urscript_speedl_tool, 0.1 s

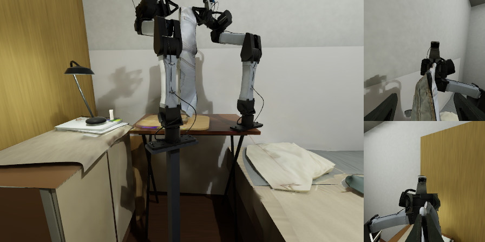R 62 -366 1031, -83 -37 -42, -45 -2 89, 8. L -50 -346 980, 78 -28 57, 58 -2 -81, 80. Camera 262, 0 24 97, 100 0 0

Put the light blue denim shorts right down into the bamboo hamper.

speedl(in_tool([-0.004, 0.002, -0.001, -0.01, 0.05, 0.03]), a=5) # right
rq_move(255) # right
speedl(in_tool([0.001, 0.005, 0.000, 0.00, 0.00, 0.00]), a=5) # left
rq_move(34) # left
